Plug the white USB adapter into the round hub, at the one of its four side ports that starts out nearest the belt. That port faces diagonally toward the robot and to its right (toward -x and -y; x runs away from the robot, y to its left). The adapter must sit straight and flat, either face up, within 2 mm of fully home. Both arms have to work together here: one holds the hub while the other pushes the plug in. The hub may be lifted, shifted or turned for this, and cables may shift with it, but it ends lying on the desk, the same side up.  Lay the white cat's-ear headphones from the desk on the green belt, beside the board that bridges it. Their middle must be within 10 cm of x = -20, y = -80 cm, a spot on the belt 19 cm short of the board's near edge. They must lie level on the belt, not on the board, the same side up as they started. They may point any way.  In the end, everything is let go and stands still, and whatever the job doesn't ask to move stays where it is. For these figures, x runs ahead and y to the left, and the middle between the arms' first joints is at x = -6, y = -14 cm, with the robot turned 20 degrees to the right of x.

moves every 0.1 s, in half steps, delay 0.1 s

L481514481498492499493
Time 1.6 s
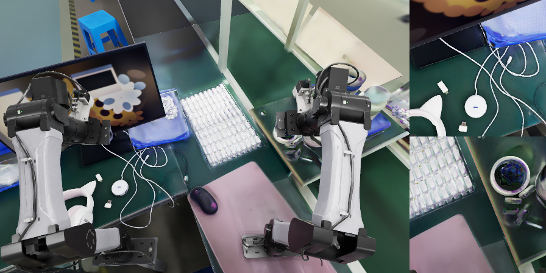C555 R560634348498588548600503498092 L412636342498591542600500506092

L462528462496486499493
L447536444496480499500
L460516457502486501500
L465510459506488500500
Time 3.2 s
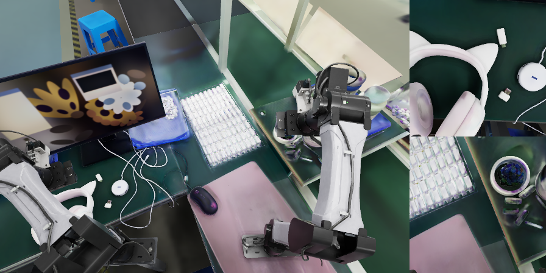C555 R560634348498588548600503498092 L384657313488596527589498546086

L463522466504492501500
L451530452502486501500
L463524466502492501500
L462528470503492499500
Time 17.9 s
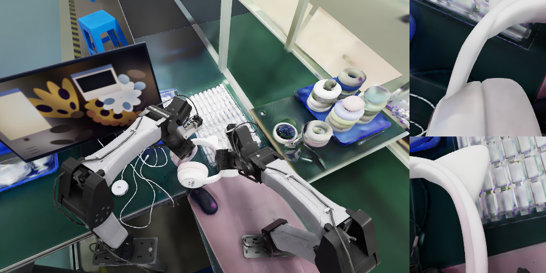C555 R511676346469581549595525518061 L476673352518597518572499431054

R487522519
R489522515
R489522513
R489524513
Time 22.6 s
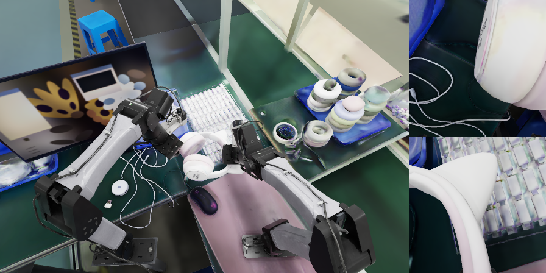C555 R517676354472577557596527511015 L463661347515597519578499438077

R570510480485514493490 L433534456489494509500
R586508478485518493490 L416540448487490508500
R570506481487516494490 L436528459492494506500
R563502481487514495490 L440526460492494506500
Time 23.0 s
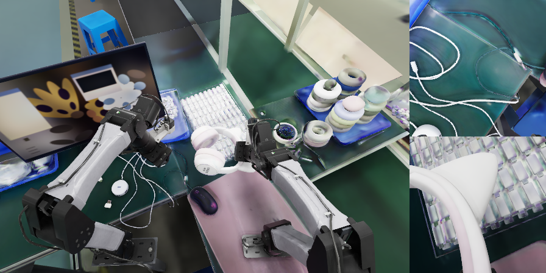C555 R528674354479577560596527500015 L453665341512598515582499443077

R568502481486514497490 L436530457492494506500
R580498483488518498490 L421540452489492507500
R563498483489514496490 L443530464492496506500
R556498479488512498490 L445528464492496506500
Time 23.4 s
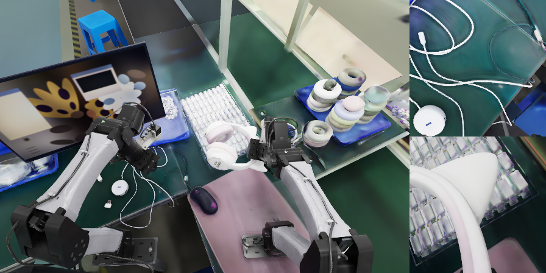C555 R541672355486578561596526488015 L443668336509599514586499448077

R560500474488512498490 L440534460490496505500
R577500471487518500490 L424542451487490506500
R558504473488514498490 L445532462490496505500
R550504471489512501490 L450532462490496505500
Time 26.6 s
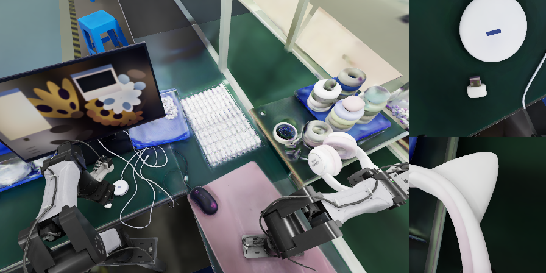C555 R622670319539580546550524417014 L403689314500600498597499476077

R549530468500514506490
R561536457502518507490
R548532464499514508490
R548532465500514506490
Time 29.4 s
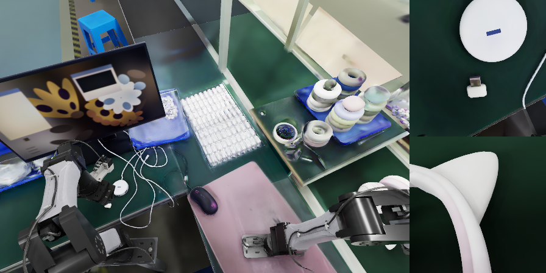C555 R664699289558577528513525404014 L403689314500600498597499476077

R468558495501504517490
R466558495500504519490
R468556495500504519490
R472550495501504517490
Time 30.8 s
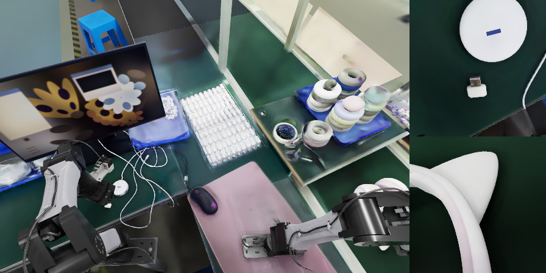C555 R662704289555579528511526404014 L403689314500600498597499476077

R487516500500500506490
R487514500500500506490
R487514500500500506490
R487514500500500506490
R489514501500500506490
R487514500500500506490
R487514500500500506490
R487514500500500506490
R489508501500500506540 L494528498498490499482
R489502501500500506540 L489550496498482499482
R489500502500498506530 L487550500500482500490
R499486504 L483546511505484504500
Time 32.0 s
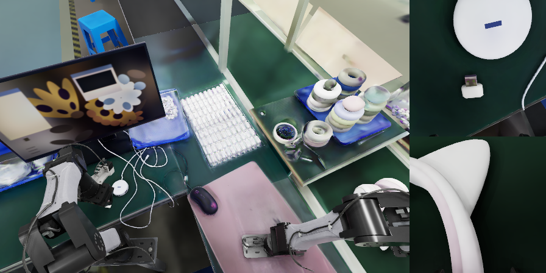C555 R661706288553580527508526404052 L404694311503600494598496480060

R501486503 L480538523510486508500
R501486503 L480536521510488508500
R501486503 L483534518508490507500
R501486503 L485528518510494508500
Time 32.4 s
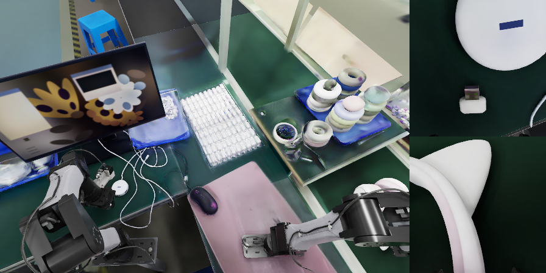C555 R661706288553580527509527404053 L403700311503600494599496486060

R501486503 L488524517509496505500
R501486504 L488516517509496505500
R501486504 L490514516507496504500
R501486504 L494516511507498504500
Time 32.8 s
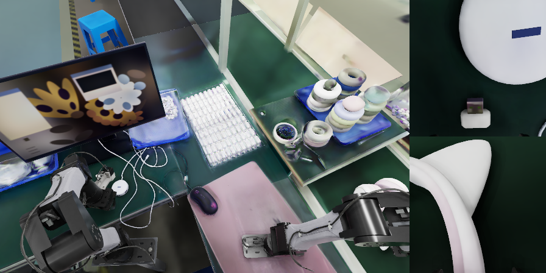C555 R661706288553580527509527404053 L402703311503600495599497487060

R501486503 L496518505507498504500
R501486503 L498516506507498504500
R501486503 L495510509507498504500
R501486503 L491502514509498505500
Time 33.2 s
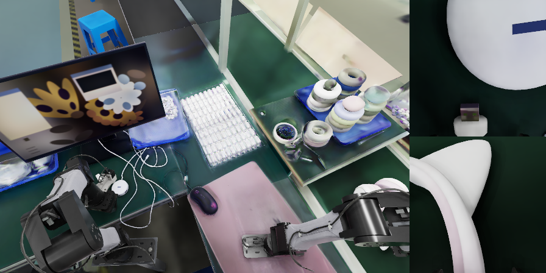C555 R661706288553580527509527404053 L403706310503600494599496488060

R501486503 L490500516509498505500
R501486503 L491500514507498504500
R502486501 L491500514507498504500
R502488501 L494500513507498504500
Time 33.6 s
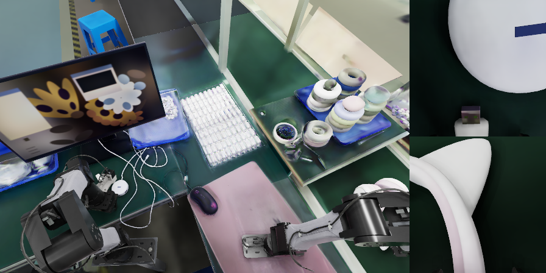C555 R661706288552581527508527404053 L403706310502600495599497488060

R504488499 L494500511505498504500
R504488499 L496498507
R504488499 L496498507
R506488500 L499498504
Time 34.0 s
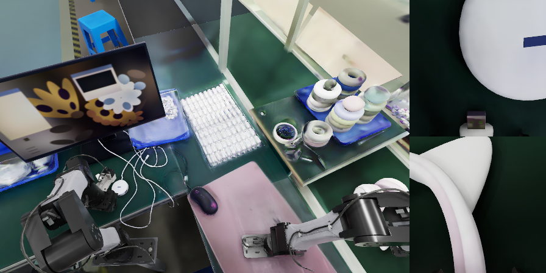C555 R660706288551582527509526404053 L402707311501600497599498488060

R508488501 L499498504
R509488499500500494500
R509490499
R508490501
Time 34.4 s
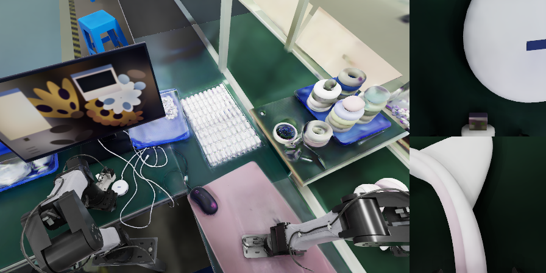C555 R659706288550582527509526404053 L402707311501600497599499489060

R508490501 L500498500502502501460
R508490501 L499498502502502501460
R508490501 L500498500500500500460
R508490501 L500498500500502500477
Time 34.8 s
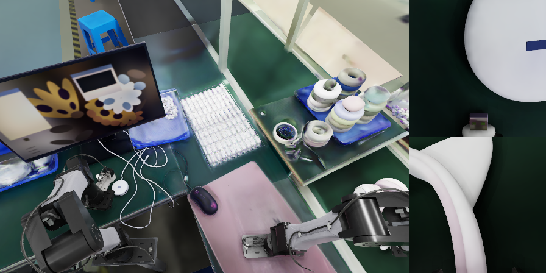C555 R659705288551582527509526404053 L402706312501600498599499489023

R508492501 L500500500500502500478
R506494500 L500500500500500500478
R506496500 L500500500500500500478
R506496500
R506496500
R506496500
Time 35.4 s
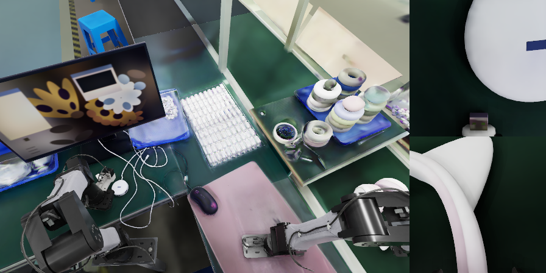C555 R660705288551582527509526404053 L402706312501600498599499489023

R504498499
hold
hold
hold
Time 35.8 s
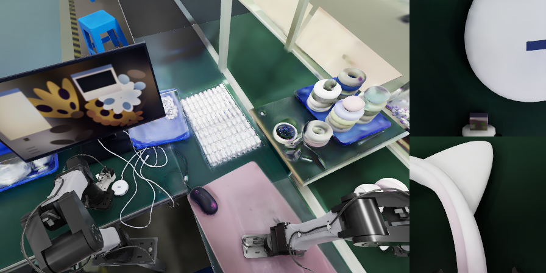C555 R660704288552581527509526404053 L402706312501600498599499489023

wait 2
R487456495 L502472501
R474410489 L502446501
R463390492 L508442501500492500490
R457394496 L518454498496482499490
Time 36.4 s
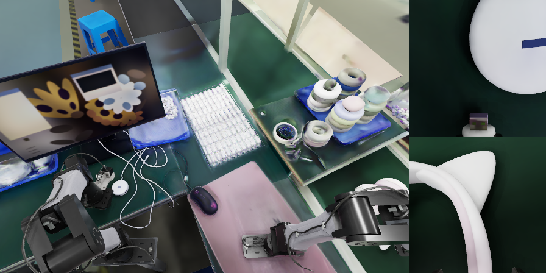C555 R660696288555579527510526404053 L401703313499600500599501489023

R453424501501498511500 L529474489491476495490
R435456518497490514500 L534486486490470492490
R424470531494484513500 L532488492493462496490
R423472539492480510500 L530488498497462497490
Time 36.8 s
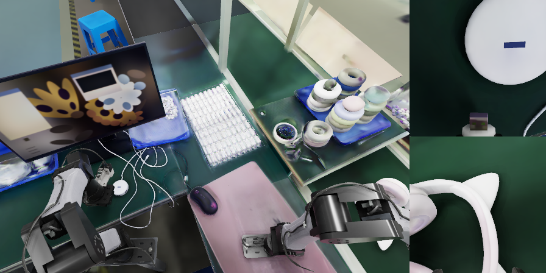C555 R655680287558577526512524404053 L405699313500600499600500498023

R415486551490476509500 L532490498496460499490
R409506556490476511500 L531494496494460498490
R404516558487476513500 L532496494495458496490
R427518541490482511500 L523496489494466498490
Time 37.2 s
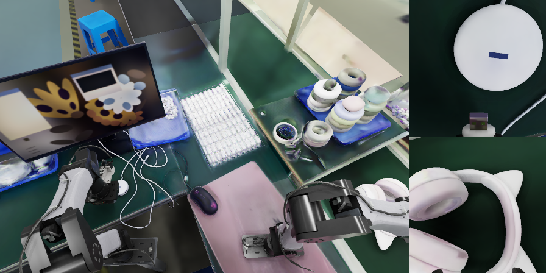C555 R645673295558576530523520405053 L409698315500600500599500513023

R430512538489484509500 L523498489494466498490
R428512539487484508500 L527500488492464497490
R416510549487480508500 L532502488492462497490
R433510536489484509500 L524502485492468497490
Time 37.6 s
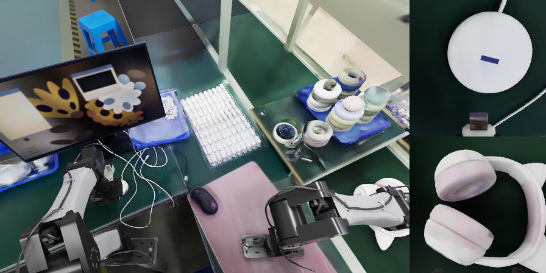C555 R638671302557576533532516407053 L412698316500600501597499526023

R433512530487486508500 L524502485492466497490
R428516532484484509500 L527504484492464497490
R416514543482480509500 L531504483491462497490
R433514528487486508500 L523504482491470497490
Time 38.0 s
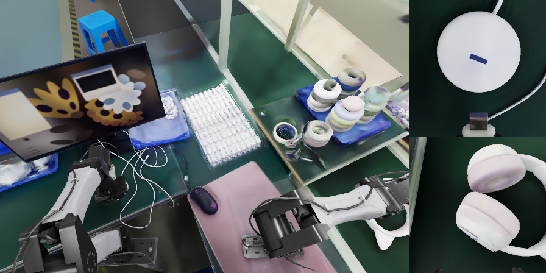C555 R627667312556575537544511411053 L416698317501600502591498541023

R433518522485488508500 L523504482491466497490
R430522520482488509500 L527504484492464497490
R418520531482486509500 L531504483492462497490
R413516532487480508500 L533504484492458497490
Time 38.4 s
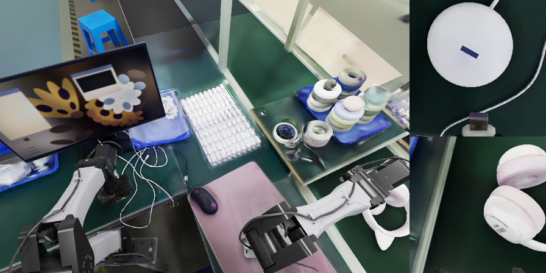C555 R617665319554574540555505416053 L420698317501600502585498553023

R414518524489480509500 L533504484492456497490
R420522517488480511500 L530506485490458499490
R415524520490476511500 L530506485490454499490
R413526521490472511500 L530506487490452499490
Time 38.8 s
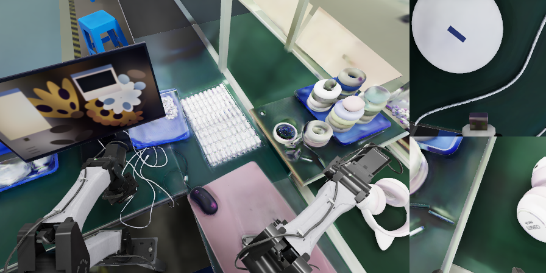C555 R605662326549573547567502426053 L425697317502600502575497566023

R419528515492474510500 L525506487492456499490
R417526514492472510500 L523508489492456499490
R415526515490470509500 L523512489492456499490
R421526513490472509500 L518514489492460499490
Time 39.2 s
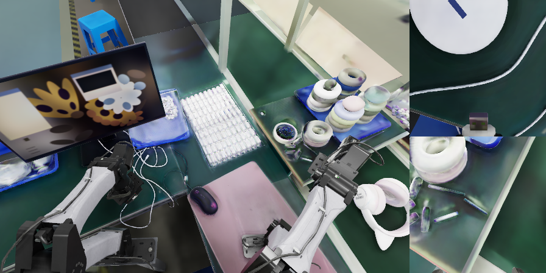C555 R595662330542573554577502437053 L429697317503600503563496577023

R420528513490470509500 L514524490491472501490
R418530512491470508500 L509534492491480501490
R422528512489472507500 L506536494491488501490
R420526511489470507500 L503538497496492501490
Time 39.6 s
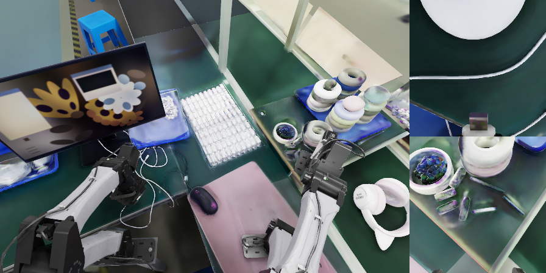C555 R580661336529572563590502456053 L432700317503600501552498586023

R421526509490472505500 L501540498
R430526506490476505500 L501538498
R427526503490474503500 L500528500
R428524501490472503500 L501516503
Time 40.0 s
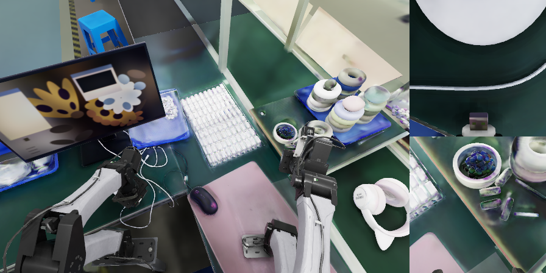C555 R566662339516571568597502475053 L432704316503600500550499587023

R435526499490476503500 L502512501
R432524496491474501500 L501510496
R428524495493472502500 L500510494494498500490
R435522493493476502500 L501510492494498500490
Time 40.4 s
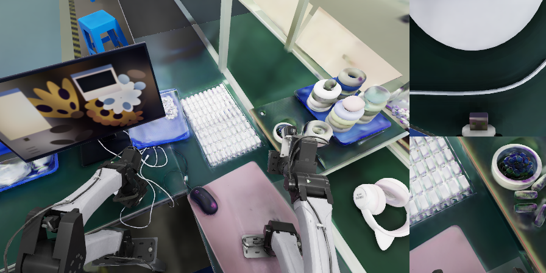C555 R554662340503571570600502493053 L432705317503600501550497587023

R434522490493474502500 L501510492
R430520489496474501500 L500506494
R436520489496476501500 L501504496
R434518488497474501500
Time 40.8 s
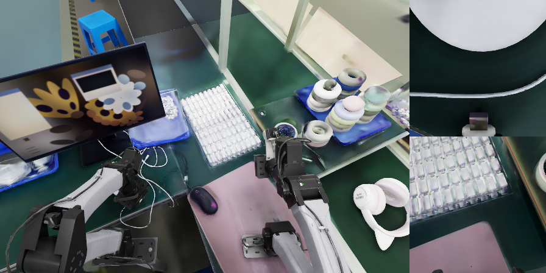C555 R541664339489572569599502513053 L432706316503600499549499587023

R432516489499474502500
R436516491499476502500
R431514491499474502500
R429510493502474501500
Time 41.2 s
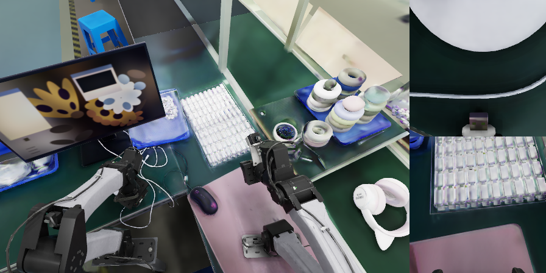C555 R530665335477571566595503531053 L432706316503600499549499587023

R432512494502476501500
R430514493502474501500
R429518493500474500500
R432518494500476500500
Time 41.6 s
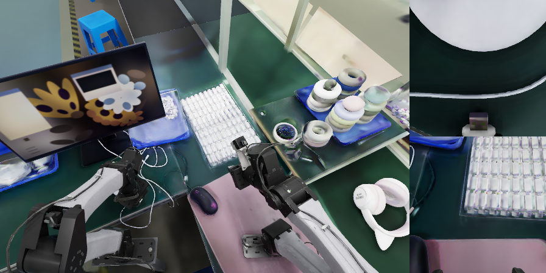C555 R518665332464569563588503547053 L432706316503600499549499587023

R429520486500474500500
R425522483502474501500
R426522481502474501500
R427524477501478503500
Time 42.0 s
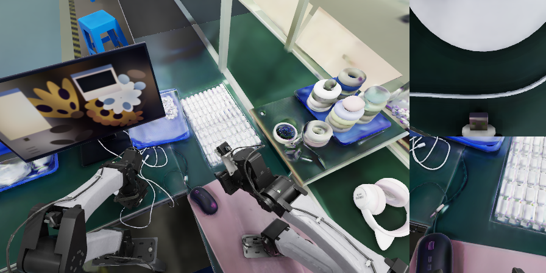C555 R506667328453568556578503563053 L432706316503600499549500587023

R426524475505482504500
R425526472504484506500
R426528470504486508500
R427524471506488508500
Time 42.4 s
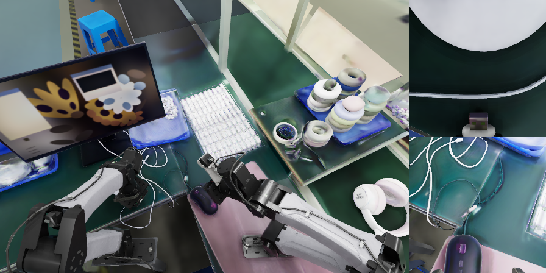C555 R495671321444568548567502574053 L432706316503600499549500587023

R424524468505488510500
R445518481504494508500
R447518482506496508500
R441518476505494510500
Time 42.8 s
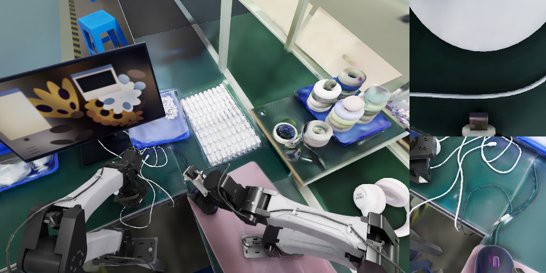C555 R485675315437565543558503581053 L432706316503600499549500587023

R432526464506490508500
R446524473504494508500
R453516482504496508500
R458512488503498510500
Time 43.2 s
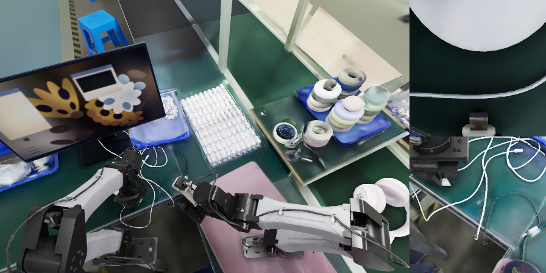C555 R477678309432562539551502586053 L432706316503600499549500587023

R458514486502498507500
R465518486501498504500
R472516488501498503500
R477516492
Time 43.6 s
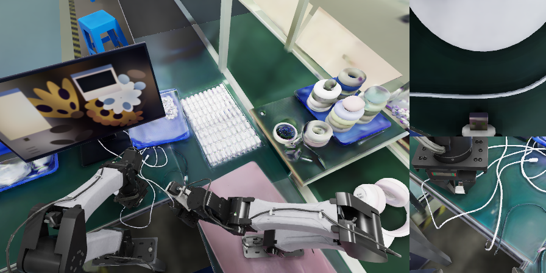C555 R470679305428559537547502588053 L432706316503600499549500587023

R479516493501500503500
R482518492
R484518492500500500500
R484520492
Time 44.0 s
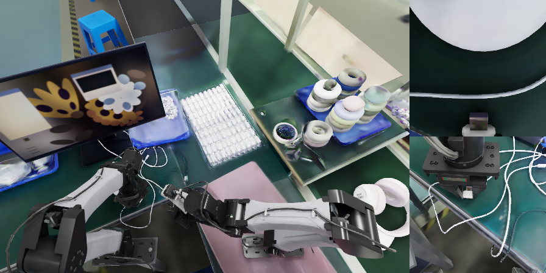C555 R467679304426557535545502589053 L432706316503600499549500587023

R489520496
R492518499
R495514503
R497512503
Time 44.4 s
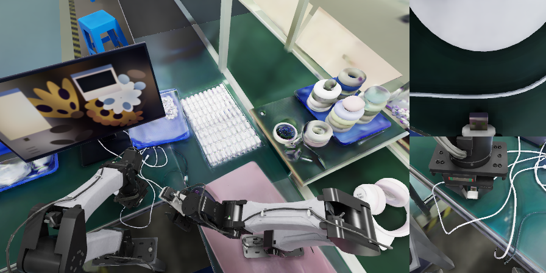C555 R466680303426557535544502590053 L432706316503600499549500587023

R497514501
R497514501
R497512501
R499506502
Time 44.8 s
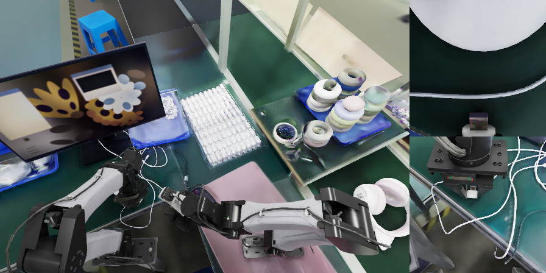C555 R466681303426558535544502590053 L432706316503600499549500587023

hold
hold
hold
hold
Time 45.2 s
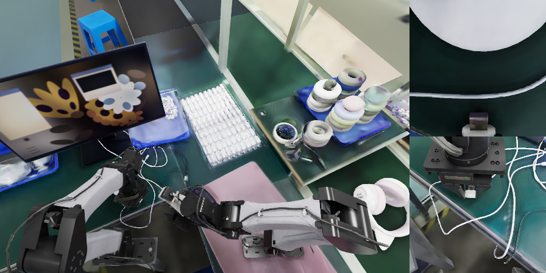C555 R465681303427558536546502589053 L432706316503600499549500587023

hold
L500500500500500500516
L500500500500500500516
L500500500500500500514
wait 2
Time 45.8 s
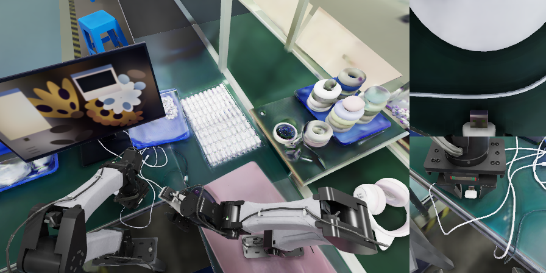C555 R465681303427558536546502589053 L432706316503600499549500587037

hold
L499470502
L497440501
R476518509502500501500 L482426511496500494500
R450532517502502501500 L463422521494500487500
R450530517 L463444511491502489500
R442510521504504508500 L454466505483506482500
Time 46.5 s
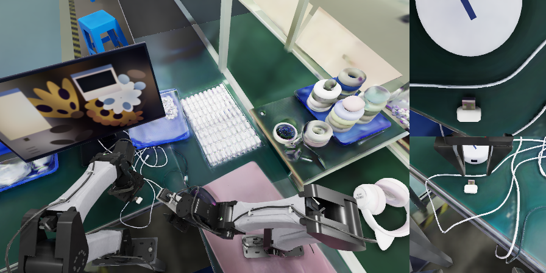C555 R463688303430562535546501589053 L429697321506600501546497589037

R428484526505506516500 L448476510479510476500
R423480529504506518500 L443476519481508475500
R422490531503506516500 L442474527484512471500
R429490529504506514500 L451472521487514470500
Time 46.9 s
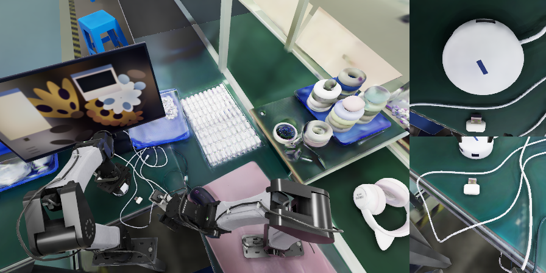C555 R456694305431562536547500588053 L419695324515599492544501590037

R433490530504508514500 L452474517484512471500
R445486526504506514500 L468476508487512475500
R451486526502506513500 L489480496491510482500
R454486524502506511500 L505482487494508487500
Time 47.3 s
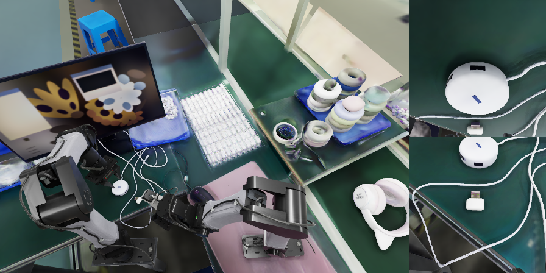C555 R449697307430561538548500588053 L410694330524596487547500589037

R456486523502506511500 L510484484494504492500
R461486523503506510500 L506484487494502492500
R465486522501506509500 L505486491496500494500
R466486520501506509500 L505486491496500494500
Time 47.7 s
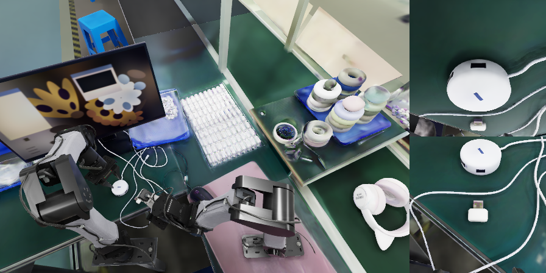C555 R445699308429560538548501588053 L410693329526595486549500587037

R468488521501506509500 L502488494
R468490519502506507500 L499490496
R472488520502506507500 L499494497
R477484518502504507500
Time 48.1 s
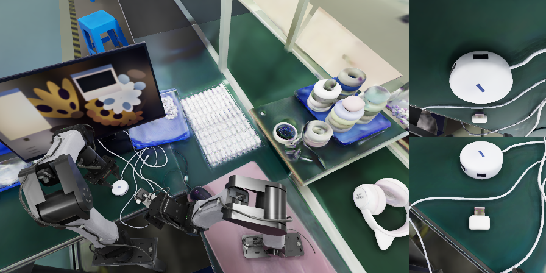C555 R442700309430559539549501587053 L411692328528595484549500587037

R482482517502504507500
R482482515502504507500
R483482513500504506500
R483484513500504506500
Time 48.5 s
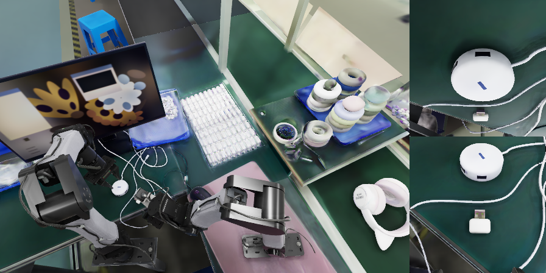C555 R441700310429559539549501587053 L411691328529594483549500587037

R487486513501504504500
R495494509
R499500508
R501502504
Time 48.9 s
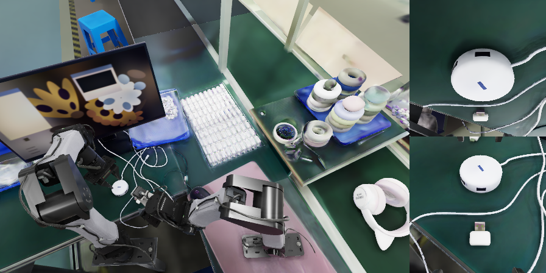C555 R439698311428557540550502587053 L411691328529594483549500587037

hold
hold
hold
R487510506500500500490 L499518504500500500540
